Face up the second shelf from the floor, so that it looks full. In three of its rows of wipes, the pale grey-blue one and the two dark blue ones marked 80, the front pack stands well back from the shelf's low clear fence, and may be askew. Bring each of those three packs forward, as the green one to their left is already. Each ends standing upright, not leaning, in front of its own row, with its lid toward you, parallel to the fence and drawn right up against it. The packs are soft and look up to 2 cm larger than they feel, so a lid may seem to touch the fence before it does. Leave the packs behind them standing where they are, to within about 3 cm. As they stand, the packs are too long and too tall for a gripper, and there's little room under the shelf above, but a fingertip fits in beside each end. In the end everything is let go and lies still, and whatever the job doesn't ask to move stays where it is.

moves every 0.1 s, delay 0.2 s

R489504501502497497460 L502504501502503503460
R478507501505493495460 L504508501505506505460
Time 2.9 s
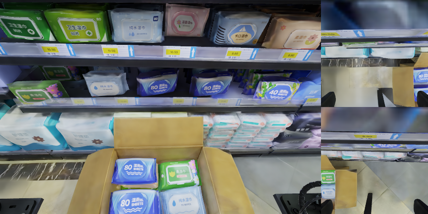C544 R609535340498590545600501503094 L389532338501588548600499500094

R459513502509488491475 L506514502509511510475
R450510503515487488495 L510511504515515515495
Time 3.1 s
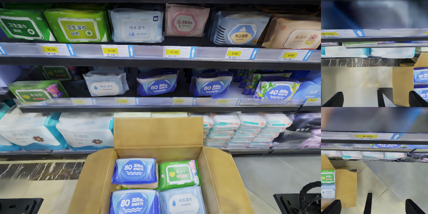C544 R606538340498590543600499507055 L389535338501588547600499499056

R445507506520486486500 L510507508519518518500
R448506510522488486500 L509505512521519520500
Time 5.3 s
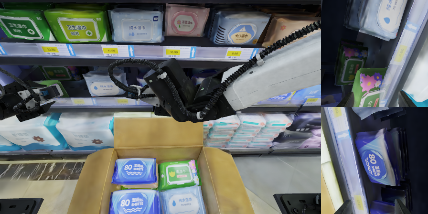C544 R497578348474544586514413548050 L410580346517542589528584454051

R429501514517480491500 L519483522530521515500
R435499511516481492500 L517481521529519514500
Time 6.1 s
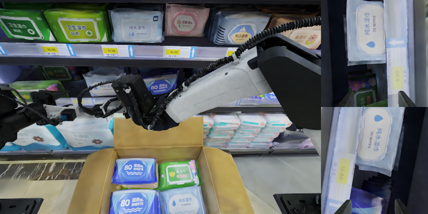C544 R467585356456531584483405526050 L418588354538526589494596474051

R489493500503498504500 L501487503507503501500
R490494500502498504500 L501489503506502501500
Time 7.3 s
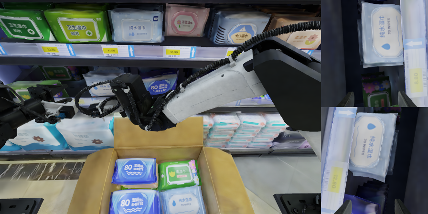C544 R464583356453527584485404523050 L419583355541519589493598482051

R504501514501504501500 L501501512501498500500
R507502528504508502500 L503500524502496500500
R509502544506511503500 L504500538503493499500
R513502556508513503500 L503498546504491498500
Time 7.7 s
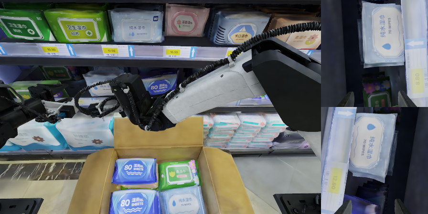C544 R462583357452526584487403522050 L419583358540519589493598482051

R515499562509515503500 L501497549504489497500
R513496560510514504500 L498498549504487497500
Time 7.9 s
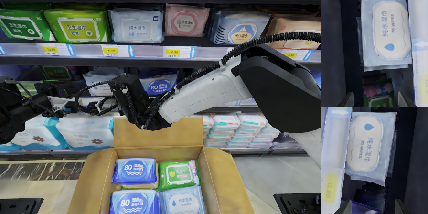C544 R462585364455523587489403520050 L421584365539518590492598484051

R508494550507510503500 L498499543502490497500
R505494542505507501500 L499502537500493497500
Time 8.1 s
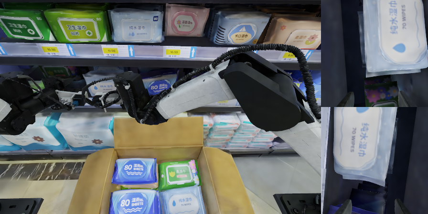C544 R463586374461518590492402516050 L421583374535515593493599487051

R504496532502504500500 L499504527499495497500
R504499526500503498500 L500510520496496498500
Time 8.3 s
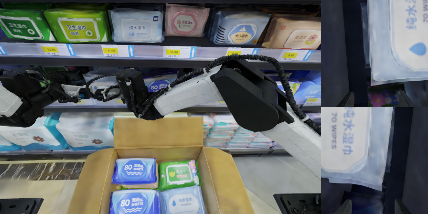C544 R463584381463513592496401512050 L421581381532511594494599491051

R499507514498494496500 L504516509494503498500
R493512505498486495500 L509517503493510498500
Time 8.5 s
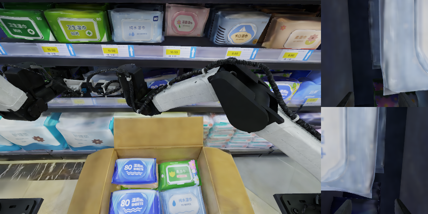C544 R463581386465510593499400510050 L421579385532508594494600493051

R487514499497481494500 L513517499493514499500
R484514496497480495500 L517517497493516499500
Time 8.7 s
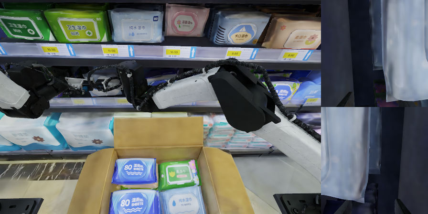C544 R462581387461510592498400510050 L422579386534508594495600493051

R487511495498485496500 L513517497493512499500
R490510493498489497500 L514517496494509500500
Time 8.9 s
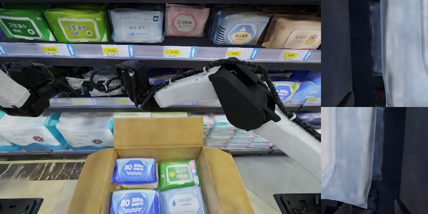C544 R461582388456511589496401510050 L423579386538509592495600493051

R491509492498492497500 L511517495494506500500
R492509491498493498500 L511517495494505500500
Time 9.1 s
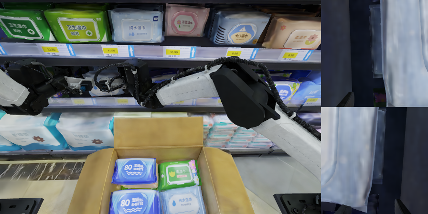C544 R461582389452511587494401509050 L423579387542509590495600493051

R492509491498493498500 L510517495494505500500
R493509491497494498500 L510517495494505500500
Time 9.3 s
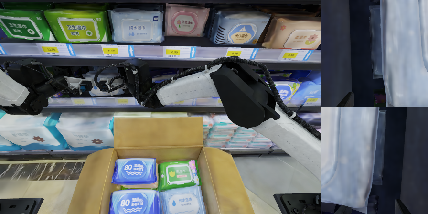C544 R460582389452511587494401509050 L423579387542509590495600493051

R493509491497494498500 L510516495494505500500
R493509491498495498500 L510514495494505500500
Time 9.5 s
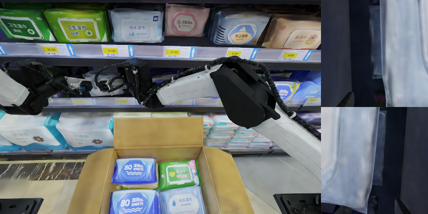C544 R460582389451511586494401509050 L423580387542509590495600493051

R493507491498495499500 L510513495495505500500
R493504492498496499500 L509512495495505499500
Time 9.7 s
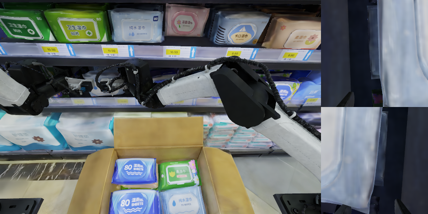C544 R460583389450512586493401510050 L423580387542510590494600492051

R494501493499497500500 L509510495495504499500
R494499493 L508509495496504499500
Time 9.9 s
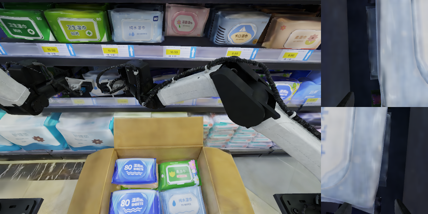C544 R460585389449513585492401510050 L423581387542510590494599491051

R495499494 L508507495496504499500
R495498495 L508505495497504499500
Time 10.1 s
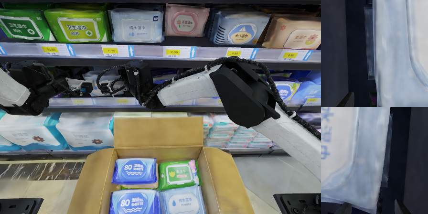C544 R460585388449513585492401511050 L423582387543511590494599490051

R495498495 L507505496497503499500
R495497495 L507504496498503499500
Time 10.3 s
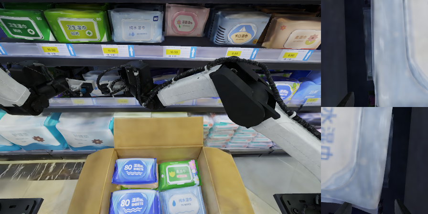C544 R460585388449513585492401511050 L423582387543512589494599490051

R496497495 L507503496498503499500
R496497496 L507503496498503499500
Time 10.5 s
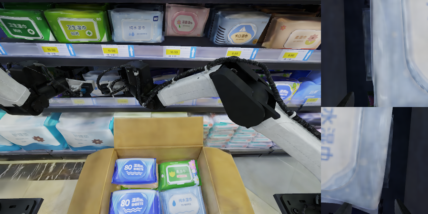C544 R460585388449513585492401511050 L423582387543512589494599489051

R496498496 L507503496498503499500
R496498496 L506503496498503499500
R496498496 L506503496498503499500
R496498496 L506503496498503499500
R497498497 L506503497498502499500
R497498497 L506503496498502499500
R497498497 L506503497498502499500
R497498497 L506502497498502499500
R497498497 L506502497498502499500
R494496492 L505499493499503499500
R492495487 L504495489
R491495479499499500500 L503495482499503500500
R490495473498498499500 L502495475499503500500
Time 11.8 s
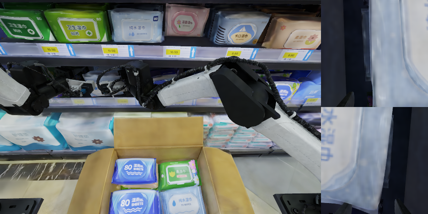C544 R460585388449514585492401511050 L423583386544512589494599489051

R489494468497497499500 L502493471499504500500
R489491469497498500500 L502491471500505500500
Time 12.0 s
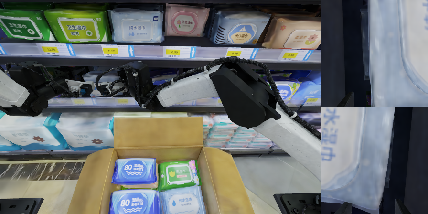C544 R460586385449515585490401512050 L423584384543514589494599487051

R490489470498498502500 L503489471501505500500
R491487471499498503500 L504487471502506500500
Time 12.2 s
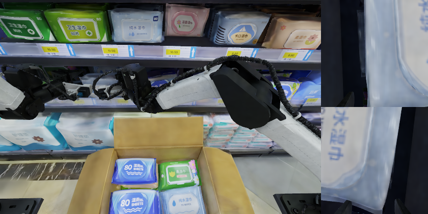C544 R458587381448518584487402514050 L422585380544517588494599485051

R492485473499498503500 L505486471503506500500
R492483474500499504500 L505485471503506500500
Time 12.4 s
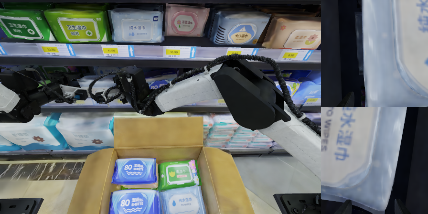C544 R457588376448521583485402515050 L421585376544519588493598483051

R493481479500499505500 L505484475504506500500
R494479484501500506500 L506484479504506500500
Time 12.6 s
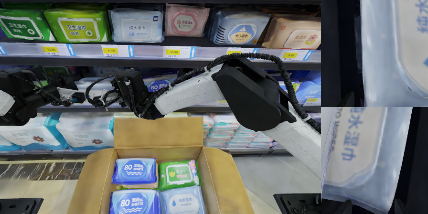C544 R457589373448522582484403516050 L420585374544519587493598482051

R494479487501499506500 L507484484505506499500
R493479488501499506500 L507484485505505499500
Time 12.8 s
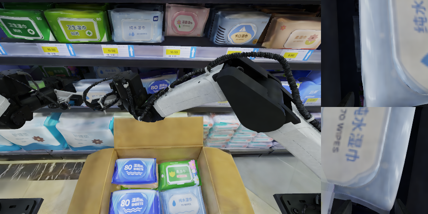C544 R457589370448523582483403517050 L420586370545521587492598481051

R499481492501499506500 L502486489505505499500
R504483495501499506500 L497487492506505499500
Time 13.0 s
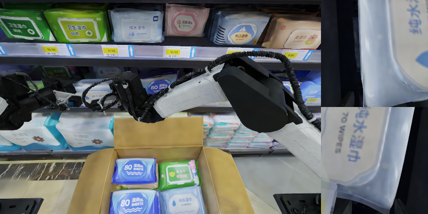C544 R457589369448523582483403517050 L420586369545521587492598481051

R511485499502499506500 L490489496506504499500
R517487506502500506500 L483491500506503499500
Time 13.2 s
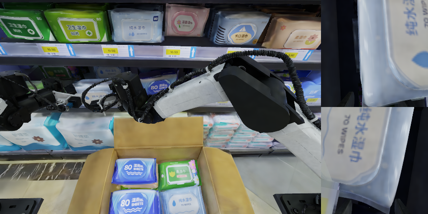C544 R457589368447524582483403517050 L420586369547521586492598481051

R520485506503502506500 L480490496506500500500
R522484505503505505500 L478485492507497501500
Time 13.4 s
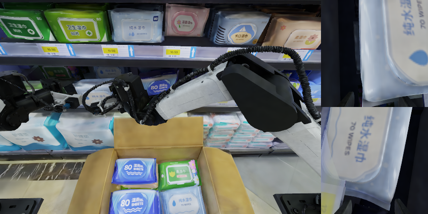C544 R457589365443524579483403518050 L420587367552521583493598480051

R523482498503508503500 L480479482509495502500
R524480496504511503500 L480477473509492503500
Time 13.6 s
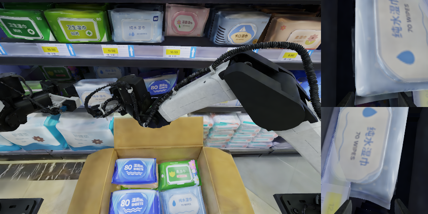C544 R456589360438524575484403518050 L420588365556521580494597478051

R540473508505516504500 L494473481511490504500
R556463523507520507500 L506472492512488505500
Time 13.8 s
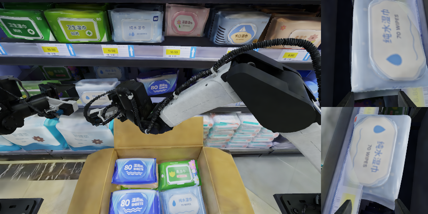C544 R456592354436527572480404519050 L420589361558523578495597476051

R577458535508523509500 L522477500512486505500
R590455541509526510500 L530478502511482504500
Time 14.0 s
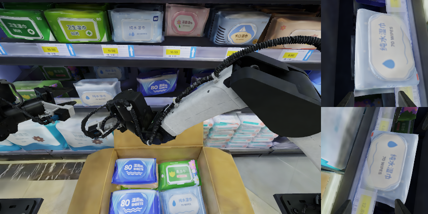C544 R458596344434532568475405520050 L424588355561523576493597476051

R598458544509528510500 L529475507512478503500
R599458546510528511500 L524470513514474501500
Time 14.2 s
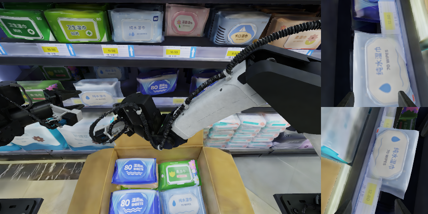C544 R467595342435533568475406521050 L436590350565526572489596475051

R599460546510528511500 L520467520515472499500
R599461546510528510500 L520466526515471497500
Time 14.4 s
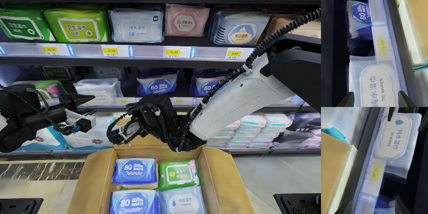C544 R476595342437533570475406523050 L445591347565528571486596475051

R596462546510527510500 L524465533514470495500
R594463546510526510500 L528466536513471494500
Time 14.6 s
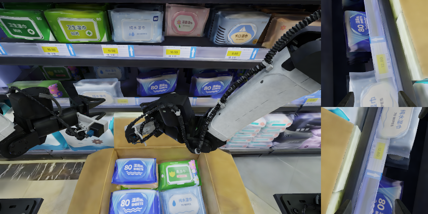C544 R491594343441534573476406524050 L456591345563530572482595476051

R585465545510525509500 L526469535511471494500
R577468543510523508500 L522475534509472495500
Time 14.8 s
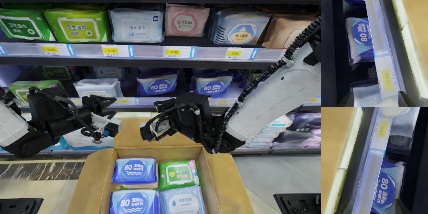C544 R503593345445533577479406525050 L467589346561527574483596479051

R562469539510521507500 L510478532507473495500
R554471536510519506500 L501479530506475495500
